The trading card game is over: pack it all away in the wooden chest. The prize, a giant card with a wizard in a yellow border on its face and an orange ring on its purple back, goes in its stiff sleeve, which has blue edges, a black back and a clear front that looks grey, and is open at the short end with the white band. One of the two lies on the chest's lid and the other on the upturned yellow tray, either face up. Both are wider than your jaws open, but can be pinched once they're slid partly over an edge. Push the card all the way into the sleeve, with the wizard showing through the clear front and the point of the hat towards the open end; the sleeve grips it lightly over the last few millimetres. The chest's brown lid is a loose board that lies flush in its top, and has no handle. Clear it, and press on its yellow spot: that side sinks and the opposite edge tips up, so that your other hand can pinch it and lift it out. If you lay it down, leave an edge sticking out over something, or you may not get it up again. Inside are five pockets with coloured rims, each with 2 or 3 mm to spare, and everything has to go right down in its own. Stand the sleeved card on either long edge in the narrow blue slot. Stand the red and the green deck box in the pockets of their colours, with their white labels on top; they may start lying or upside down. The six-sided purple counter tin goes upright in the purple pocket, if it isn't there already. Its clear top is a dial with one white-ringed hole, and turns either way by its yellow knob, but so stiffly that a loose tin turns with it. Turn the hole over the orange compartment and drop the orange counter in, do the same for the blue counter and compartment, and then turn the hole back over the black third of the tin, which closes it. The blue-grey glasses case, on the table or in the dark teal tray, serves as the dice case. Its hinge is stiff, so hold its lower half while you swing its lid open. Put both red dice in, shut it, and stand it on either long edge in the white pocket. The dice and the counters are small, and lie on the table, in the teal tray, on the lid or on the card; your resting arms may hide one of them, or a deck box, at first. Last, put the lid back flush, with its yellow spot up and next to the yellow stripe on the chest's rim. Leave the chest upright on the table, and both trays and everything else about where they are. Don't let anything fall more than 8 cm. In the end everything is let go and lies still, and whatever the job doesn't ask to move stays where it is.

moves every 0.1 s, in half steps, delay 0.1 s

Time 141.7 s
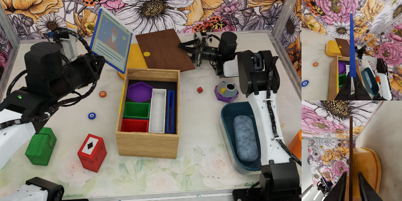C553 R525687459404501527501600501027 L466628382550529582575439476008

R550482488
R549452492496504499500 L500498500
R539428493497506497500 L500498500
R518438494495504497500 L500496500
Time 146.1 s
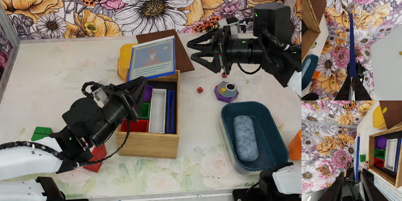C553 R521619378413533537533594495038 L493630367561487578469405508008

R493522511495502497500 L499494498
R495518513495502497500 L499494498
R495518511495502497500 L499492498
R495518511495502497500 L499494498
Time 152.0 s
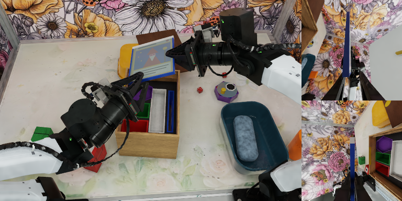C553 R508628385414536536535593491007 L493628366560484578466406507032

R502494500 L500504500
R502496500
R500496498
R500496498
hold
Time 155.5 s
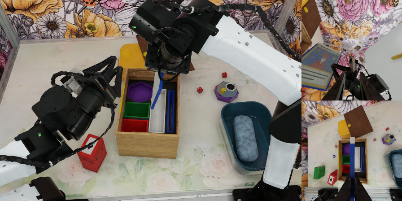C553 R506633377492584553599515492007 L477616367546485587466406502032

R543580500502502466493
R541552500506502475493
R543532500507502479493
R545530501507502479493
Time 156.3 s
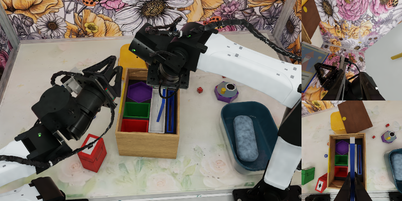C553 R507646377495585552599510493007 L477615367546485587466406502032

R552532498503504472493
R550528498502504474493
R549524500502504474493
R548522499502504474493
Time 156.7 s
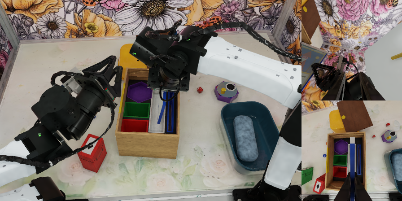C553 R508647376495585552599510493007 L477615367546485587465406502032

R548520498502502474493
R548520498503502472493
R548522498503504472493
R544518498502504476493
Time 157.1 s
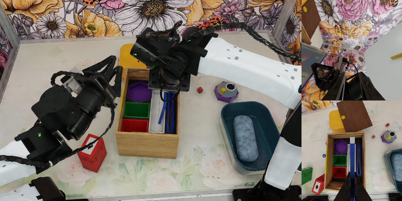C553 R509648376496585552599509493007 L477615367546485587465406502032

R538512497501502480493
R525506498499502485493
R515502498500500492493
R507500498
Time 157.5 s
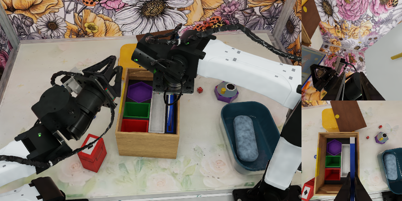C553 R513650376504585553600500492007 L477615367546485587465406502032

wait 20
R496500499
R495500497
R495500497
R496502499
R494504499498498500493
R492510498499498498493
R492516498
R490520498497498495493
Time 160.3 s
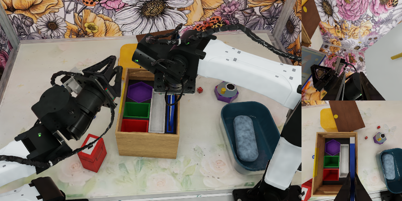C553 R514650376506585553600498492007 L477615367546485587466406502032

R488524497496498493493
R486526497496498493493
R484532498494498490493
R484536498494498490493
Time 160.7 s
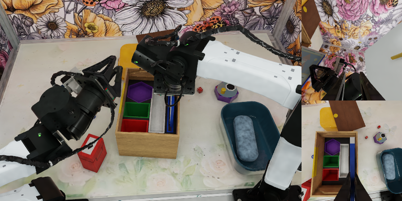C553 R513651376506585553600497493007 L477615367546485587466406502032

R484536498494498490493
R484530498494498490493
R486528499494498490493
R488524499496498493493
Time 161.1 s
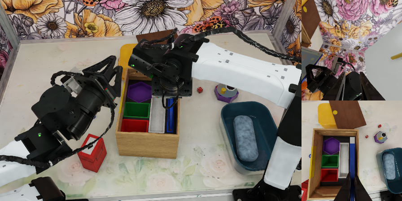C553 R513654376508585551600494493007 L477615367546485587466406502032

R490518498497498495493
R490514498
R490514498
R492514498497498495493
R492514498497498495493
R492514498
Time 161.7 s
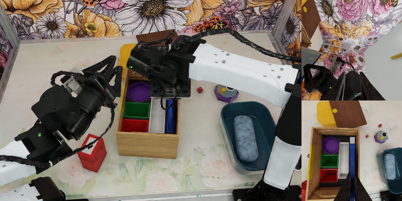C553 R512655376509586551600493494007 L477615367546485587466406502032

R494510499
R496502499
hold
R500496500
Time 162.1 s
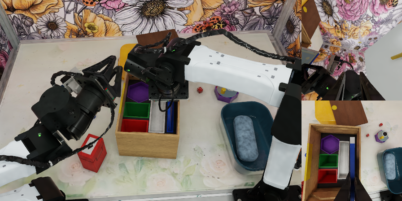C553 R511656376510586550599492494007 L477615367546485587466406502032

R500496500
R500496500
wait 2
R498498501503502505493
R497498503504502509493
R501500502507504512493
R508502500509506515493
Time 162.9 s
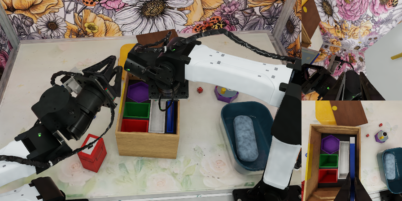C553 R511656376510586550599492494007 L477615367546485587466406502032

R510498500510506517493
R509492496508506516493
R510494492505504512493
R511496488504504509493
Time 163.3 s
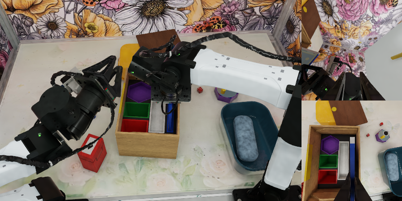C553 R513657375507585552600496493007 L477615367546485587466406502032

R509496490502502507493
R508500485499500506493
R506502483495498505493
R508506485488498505493
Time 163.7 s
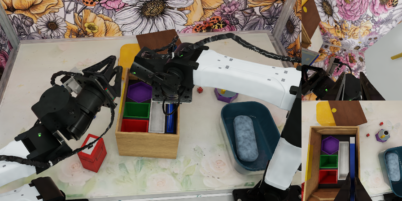C553 R513657375507585553600497492007 L477615367546485587466406502032

R507510489482496506493
R506514491476496506493
R504516493472496505493
R501516494470496505493
R501518494470496503493
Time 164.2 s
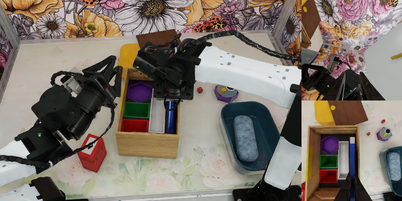C553 R514657376505588548600499492007 L477615367546485587466406502032

R500520492475496502493
R500518492479496503493
R500518494481496503493
R500518498481498501493
